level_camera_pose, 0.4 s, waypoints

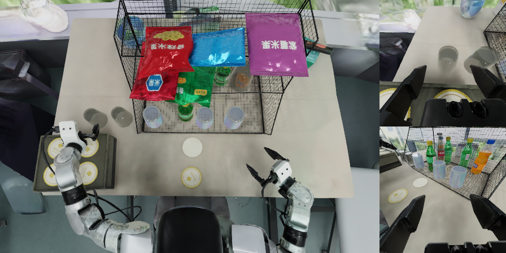R 224 726 85, -61 34 72, 77 1 64, 82. L -382 735 203, -6 58 82, 100 0 8, 81. Camera 843, -1 96 26, 100 1 0
R556682271439534572577501564082 L404684301494558582600500508081

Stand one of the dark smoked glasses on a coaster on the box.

L403693313493557582600500508071
